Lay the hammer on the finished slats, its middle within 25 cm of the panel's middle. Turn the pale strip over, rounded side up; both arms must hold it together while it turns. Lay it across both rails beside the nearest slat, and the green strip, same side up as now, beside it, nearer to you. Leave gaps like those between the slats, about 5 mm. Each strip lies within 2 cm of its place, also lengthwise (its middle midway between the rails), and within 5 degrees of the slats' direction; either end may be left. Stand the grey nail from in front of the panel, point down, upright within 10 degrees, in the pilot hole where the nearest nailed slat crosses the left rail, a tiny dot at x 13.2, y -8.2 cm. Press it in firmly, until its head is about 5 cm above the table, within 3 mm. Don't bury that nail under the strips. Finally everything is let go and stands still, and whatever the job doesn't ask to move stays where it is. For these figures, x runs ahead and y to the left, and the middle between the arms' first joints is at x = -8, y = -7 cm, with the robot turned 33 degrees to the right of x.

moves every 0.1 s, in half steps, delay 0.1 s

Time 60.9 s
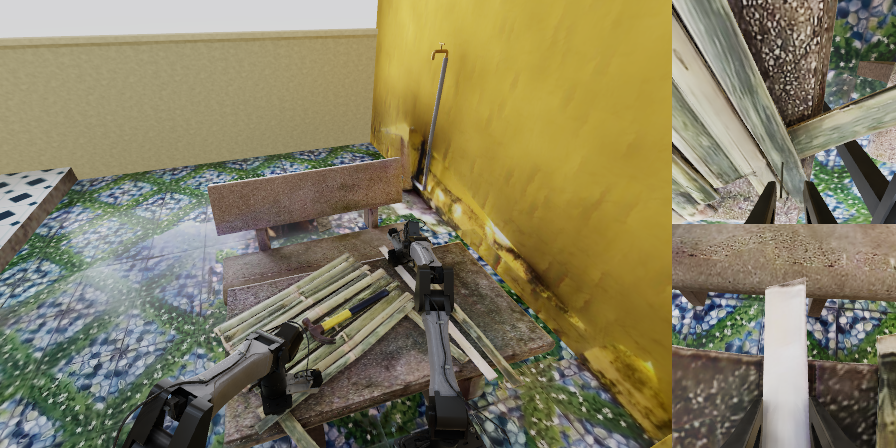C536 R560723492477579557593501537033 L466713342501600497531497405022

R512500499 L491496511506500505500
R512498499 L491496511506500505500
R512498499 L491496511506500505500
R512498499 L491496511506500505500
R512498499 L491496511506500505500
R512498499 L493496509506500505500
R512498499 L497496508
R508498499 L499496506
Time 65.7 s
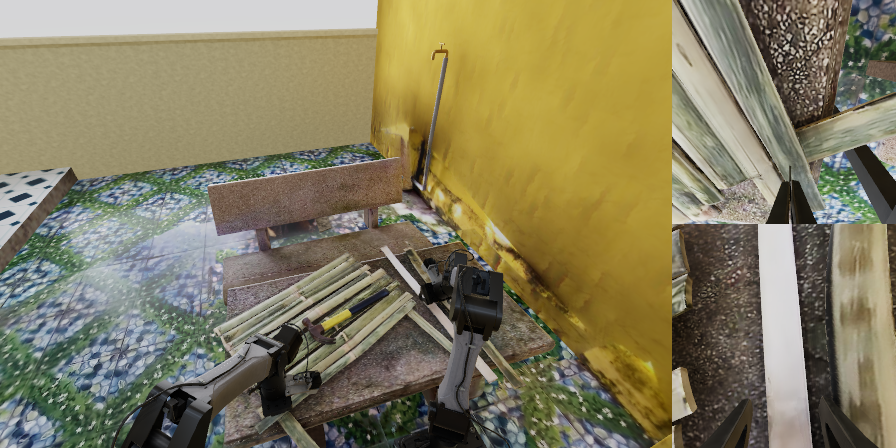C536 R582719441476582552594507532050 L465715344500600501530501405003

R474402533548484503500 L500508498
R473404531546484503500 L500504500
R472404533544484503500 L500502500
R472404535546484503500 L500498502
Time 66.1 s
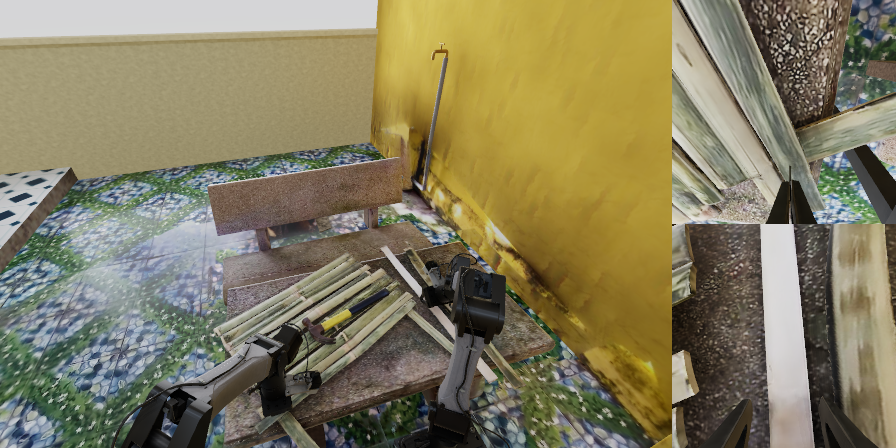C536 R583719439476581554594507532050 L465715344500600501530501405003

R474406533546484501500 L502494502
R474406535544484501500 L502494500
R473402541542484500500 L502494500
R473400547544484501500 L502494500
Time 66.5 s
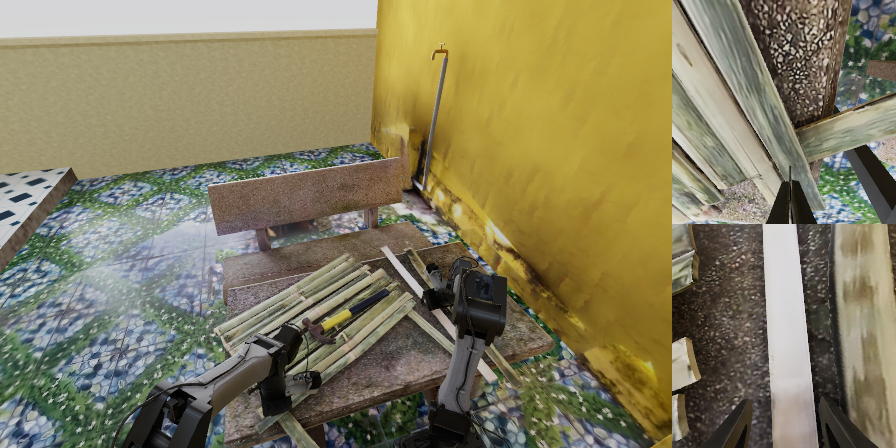C536 R583720437476580555594507532050 L465715344500600501530501405003

R471400547542484502500 L500494502
R471400547542484502500 L500494502
R471400545542484502500 L502494502
R473402545542484502500 L502494500
R473402545542484502500 L502494500
R473402545542484500500 L502494500
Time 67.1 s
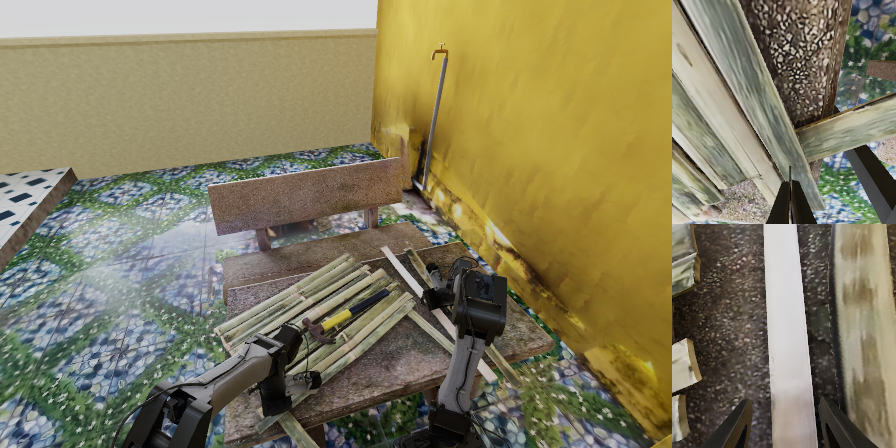C536 R583720437475580555594507533050 L465715344500600501530501405003

R473402545542484500500 L502494500
R473402545542484500500 L502494500
R473402545542484500500 L500494502
R471402545542484502500 L500494502
R471402545542486502500 L502494500
R473402545540486502500 L502494500
R473402545540486502500 L502494500
R500500500500500500500 L500500500500500500499
hold
R498496504
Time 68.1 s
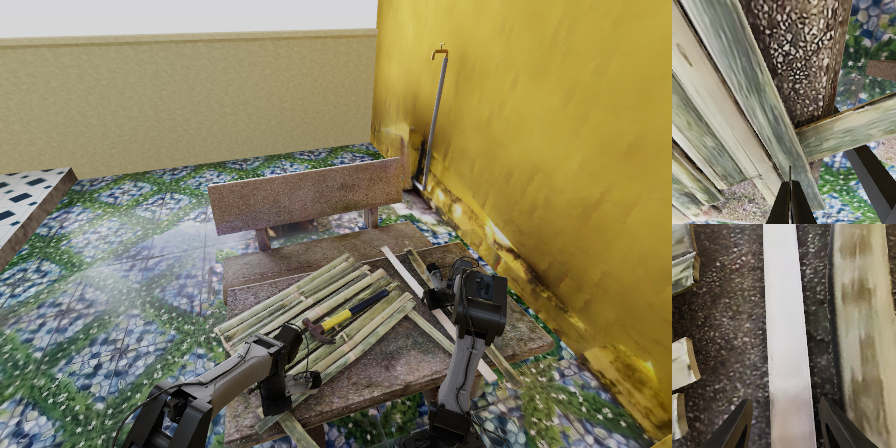C536 R584721436476581554594507532050 L465715344500600501530501405003

R488478517510496501500
R481466524516494502500
R483466524516494500500
R481462528518492500500 L500500500500500500531
R479460530520492500500 L500500500500500500531
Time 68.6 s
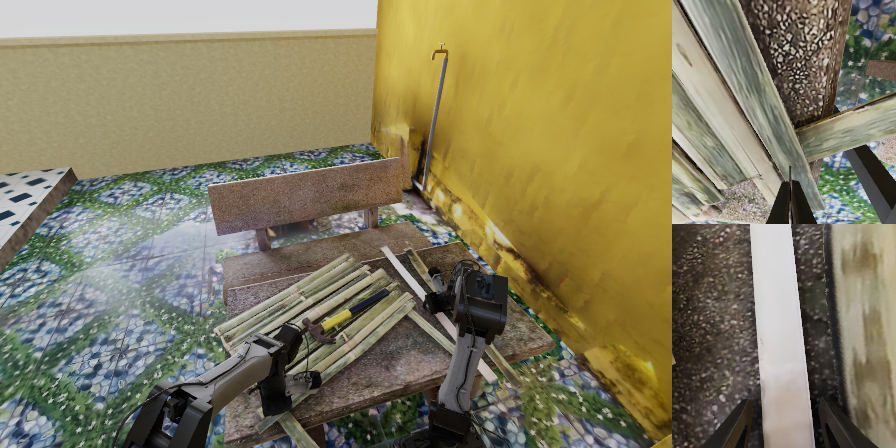C536 R585724435477583551595508530050 L465715344500600501530501405008

R476456536524490501500 L500494500500500500520
R474454539528488501500 L500488500
R471450545534488502500 L500472500
R469448549538486502500 L500458500
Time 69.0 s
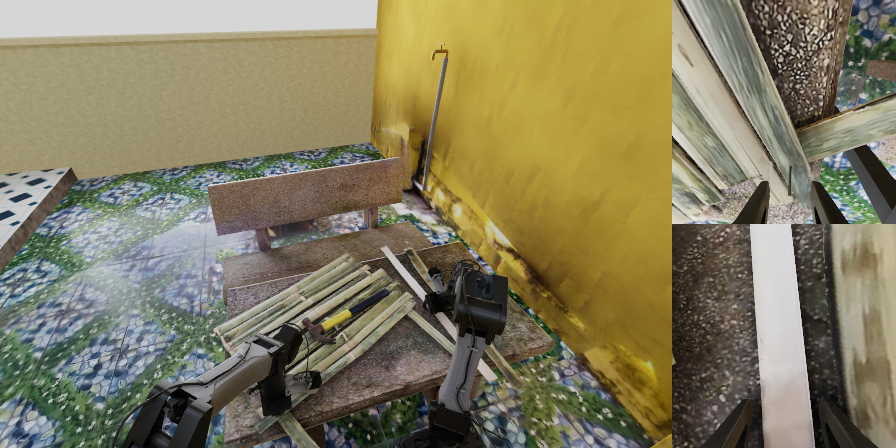C536 R585724435477583551595508530050 L465714344500600501530501405032

R464448555540486502500 L498450496
R462446554542484502500 L495450489
R462446552540484504500 L494462485
R460446554540484504500 L492466483
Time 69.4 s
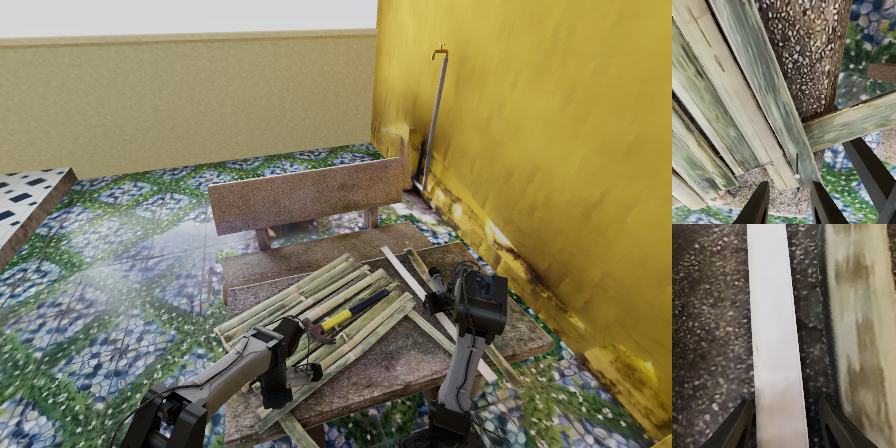C536 R586724437478580555595505531050 L466708346500600503530502405032

R458446554540482504500 L494470483
R458446556540482504500 L493468487
R456448556542482504500 L495470489
R454450557542482504500 L495474489
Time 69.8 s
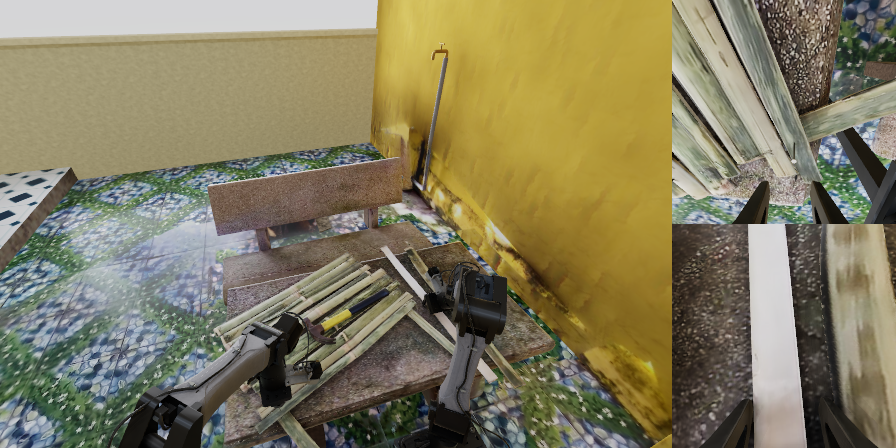C536 R585724438478578559595503532050 L465705345500600502531501405032

R454452555542480506500 L495480487
R454454555542480506500 L495484489
R455454549538482506500 L497486490
R455456544534482506500 L497486492
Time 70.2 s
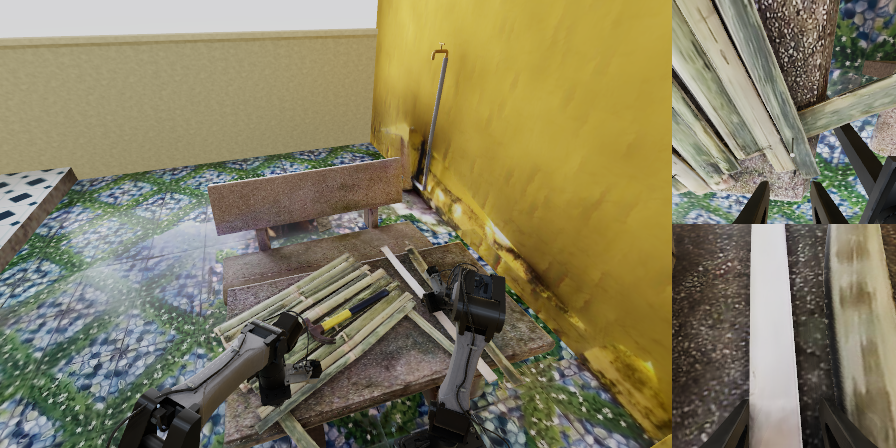C536 R585724441477574564594500534050 L465704344500600501531501405032

R456456538530484505500 L497488494
R458456534528484505500 L497488494
R458456532528484505500 L497488494
R458456532526484505500 L499486494
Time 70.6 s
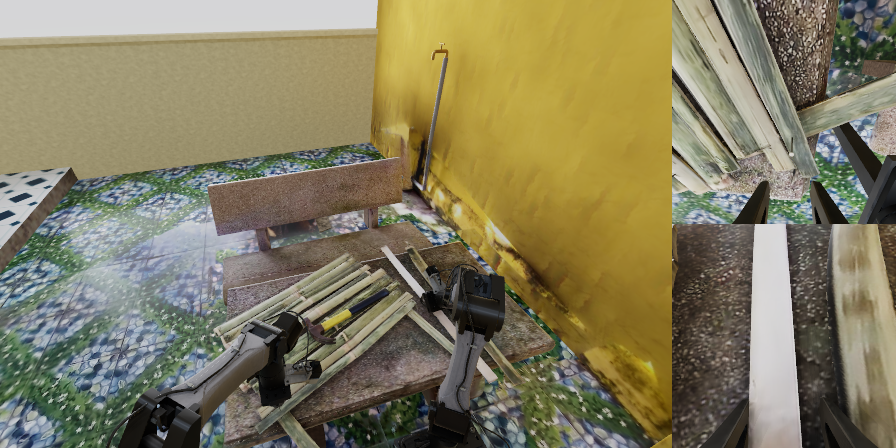C536 R584724443476572566594500534050 L465704344500600501531501405032

R459456530526484505500 L497488494
R459456530526484505500 L497486494
R459456530526484505500 L497488494
R459456530526484505500 L499488494
R459456530524486505500 L499488494
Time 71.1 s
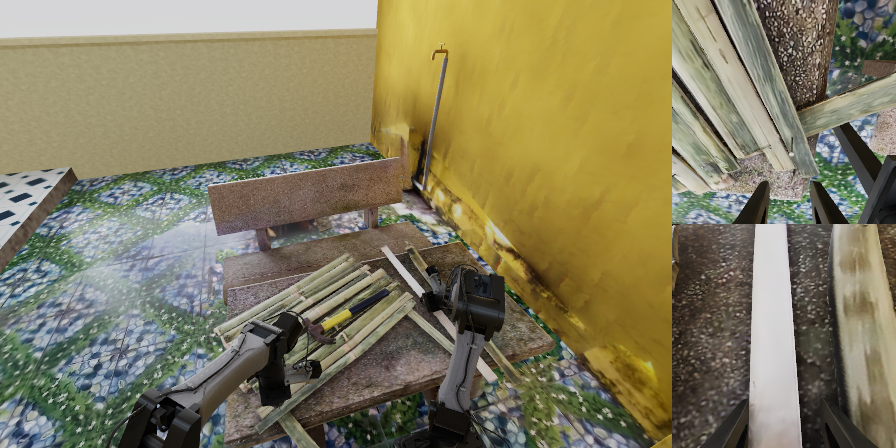C536 R584724443476571566594499535050 L465704344500600501531501405032

R461456530524486505500 L497488494
R465458528524486505500 L497488494
R473456527522488504500 L497488494
R473456525522488504500 L499488494
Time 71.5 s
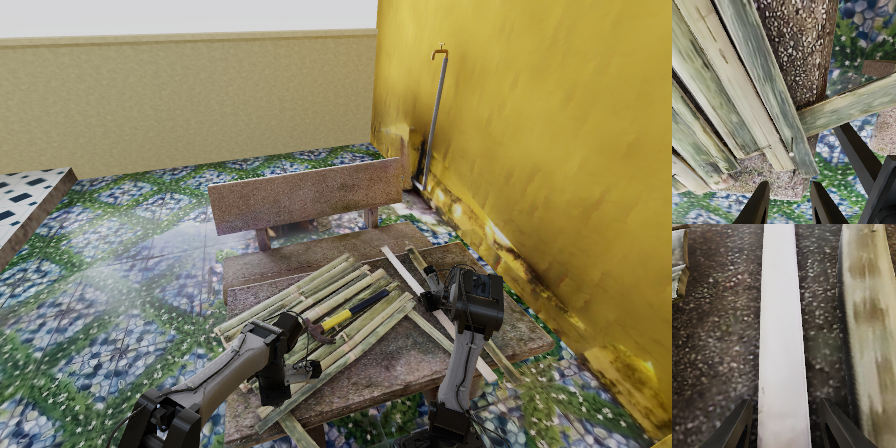C536 R582724443475571566593499536050 L465704344500600501531501405032

R475456526522488504500 L497488494
R475456526522490504500 L497488494
R475456526522490504500 L497488494
R473458525522488504500 L497488494
R475456526522488504500 L497488494
R475456526522488504500 L498488496
R475456526522490504500 L498492496
R473456525522490504500
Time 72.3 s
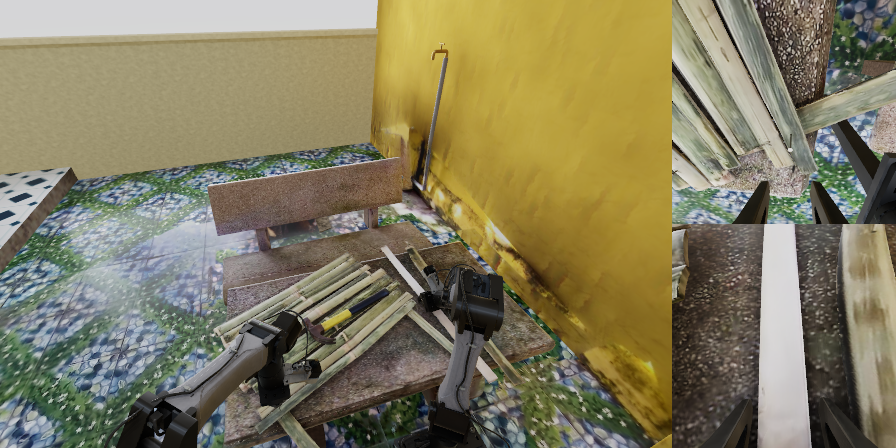C536 R582724443475570566593499536050 L465703344500600501531501405032

R475458526522488504500
R500500500500500500500 L500500500
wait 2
R492496503
R491494505
R493492505506494505500
R493492507506494505500
R495492506506494505500
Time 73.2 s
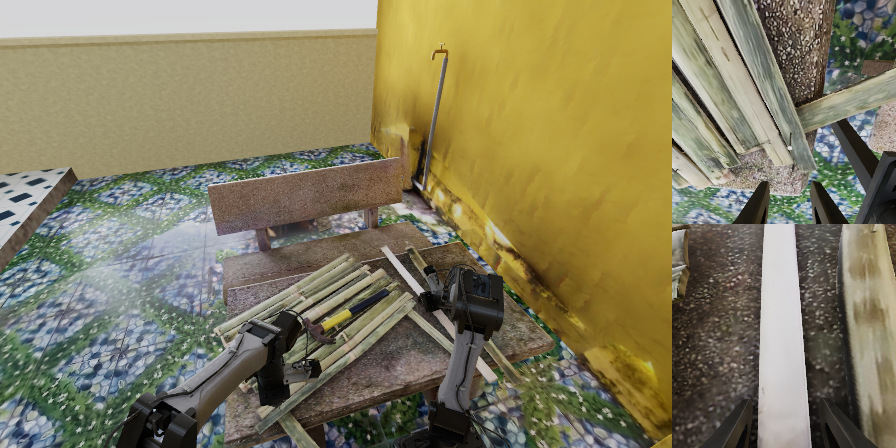C536 R582724443475570566593499536050 L465702344500600501531501405032

R493494505504496502500
R493494505504496502500
R493494505
R493494505
R493494505
R493494505
R495494506
R495494506
R494494503
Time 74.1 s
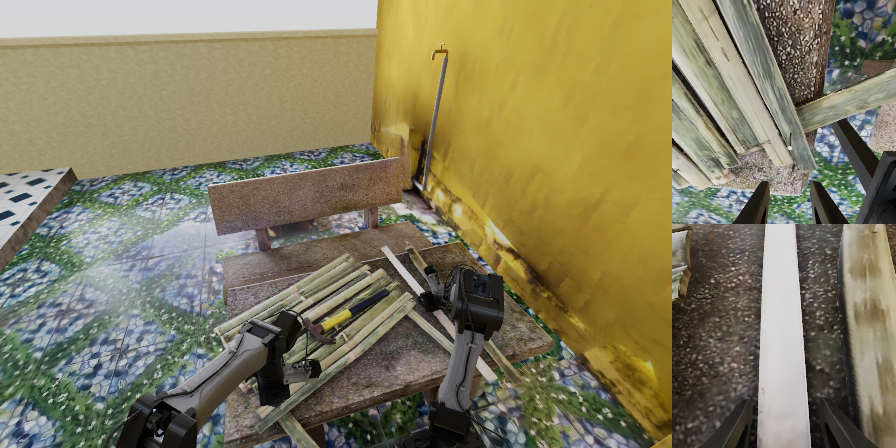C536 R582724443474570566593500537050 L465702344500600501530501405032

R494494503
R494494503
R496494504
R494494503
R494494503504498502460
R494494503502498502460
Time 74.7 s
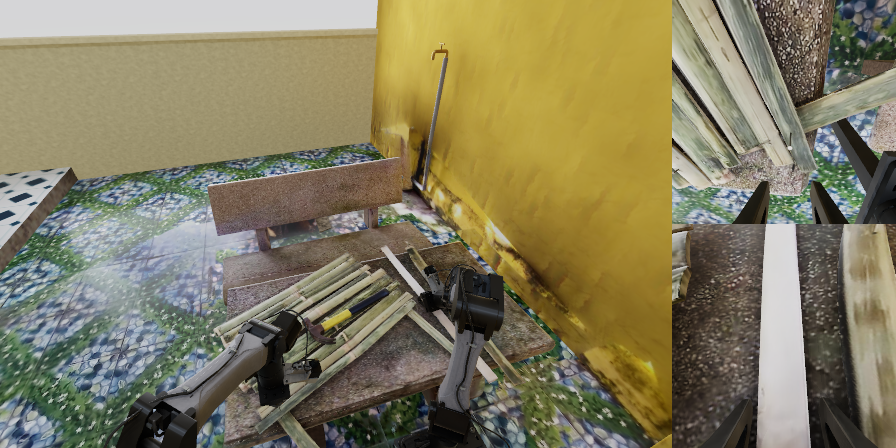C536 R582724443473570566593500537041 L465702344500600501530501405032

R496494504502498500468
R498494504502498500468
R498494504502498500468
R498494504
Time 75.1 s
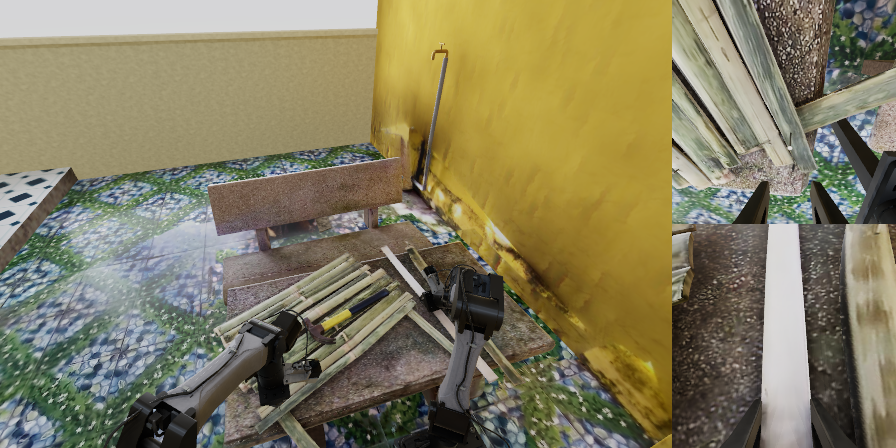C536 R582724443473570566593501538033 L465702344500600501530501405032

R498494504
R498494504
R498494504
R498494504
R498494504
R498494504
R498494502
R498494502
R498494502
R498494502
R498494502
R498494502
R498494502
R498494502
R498494502
R498496502
R498484502 L508498501500498496500
R498474502 L516494504503496492500
R500448502 L547494513504492480500
R500424504 L574496522505486468500
R500424504 L572498522505486468500
R500410504508500499490 L585498531508484463500
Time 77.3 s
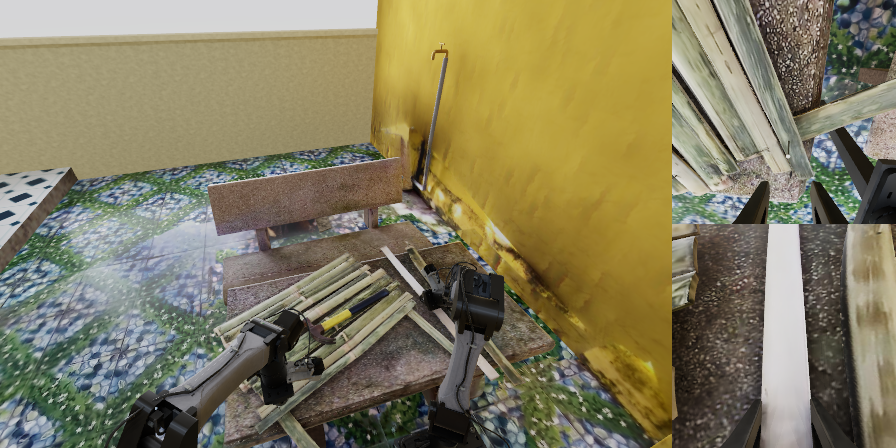C536 R582722443471572564592503538033 L468702344504600501533500406032

R503396510512500497490 L595496536509480457500
R504394517515500496490 L593496536508482459500
R499380526519500494490 L600494541507480454500
R493376529521500494490 L606492543505480450504
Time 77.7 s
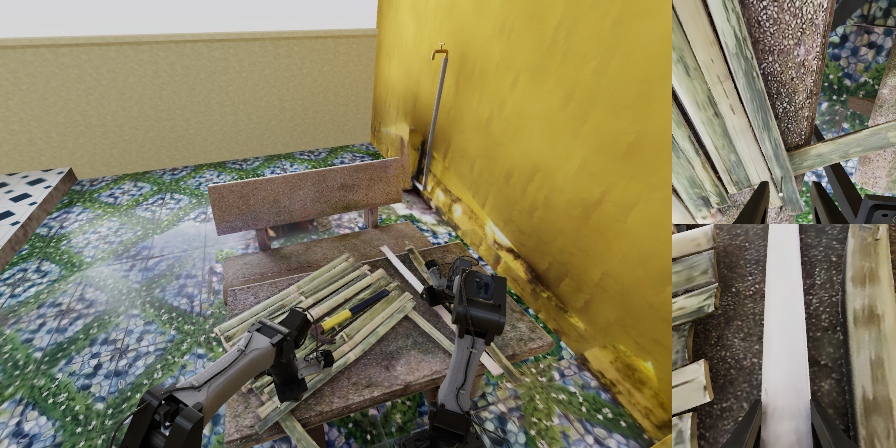C536 R581716441470573561592506538033 L478703347517598503539496408032

R495386526519500494490 L598490541505482454504
R479382532521500494490 L600486541505482452500
R466380539521500496490 L600482543505482452500
R462382540521502496490 L598482541503482452500
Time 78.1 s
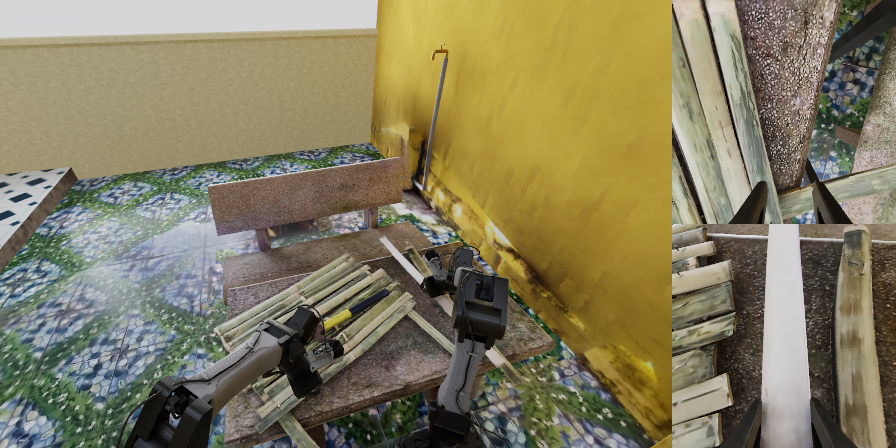C536 R579707444469572562592505540033 L489703351532594506546490412035

R460376540523504496490 L598480543501482452500
R462372538523506496490 L600478543501482450500
R464372536523506494490 L596476542501484452500
R460366534524506497490 L598474545499484450505
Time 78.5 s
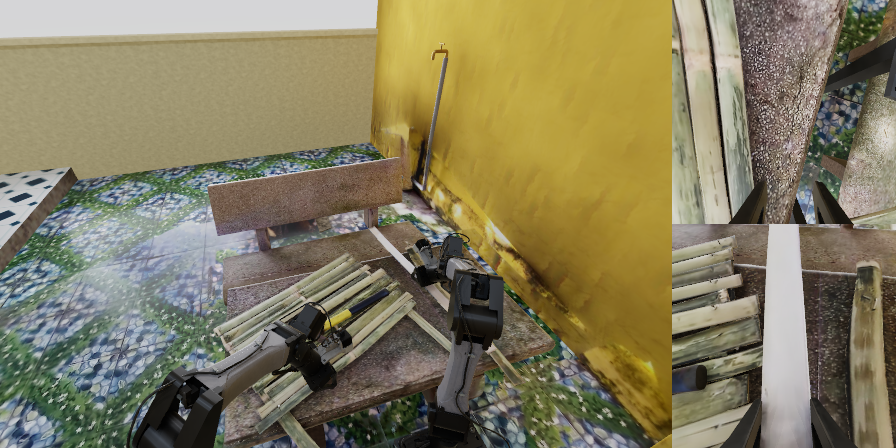C536 R570698448467571562590505543033 L500703356547588509552481417035

R459366528524506497490 L596472544497484449505
R461368524524508499490 L594470544497486449500
R459364522526508499490 L594464546499486450500
R458362518526508499490 L593458548499488448500
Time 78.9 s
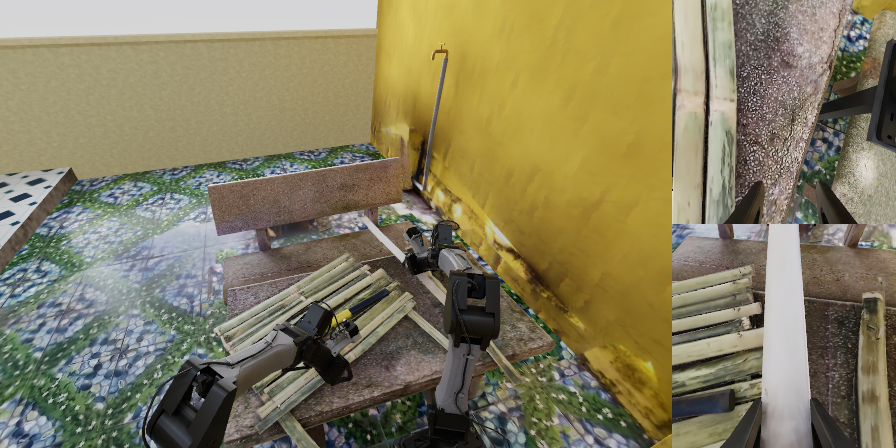C536 R562687451465569564589504545033 L510703362559580511555470423040

R458362514526508499490 L592456546499488450500
R457358511528508501490 L589452550498488447500
R457356508528508503490 L591448552498488447500
R459360504528508503490 L587444553499490448500
